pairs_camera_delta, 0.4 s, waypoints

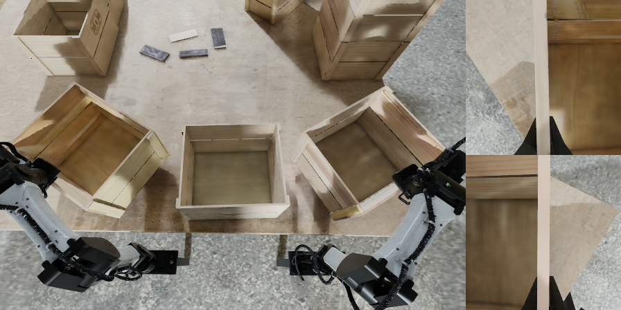R 531 88 723, 38 6 92, 51 82 -27, 8. L -572 69 728, -37 4 93, 56 -79 26, 8. Camera 952, 0 -41 -91

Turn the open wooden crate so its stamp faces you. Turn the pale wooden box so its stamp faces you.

R: position x=-31 y=-35 z=-41 rotation rx=+17.9 ry=+6.4 rz=+12.3 grip=-8 | L: position x=+16 y=-38 z=-47 rotation rx=+17.8 ry=-7.6 rz=-9.3 grip=-8
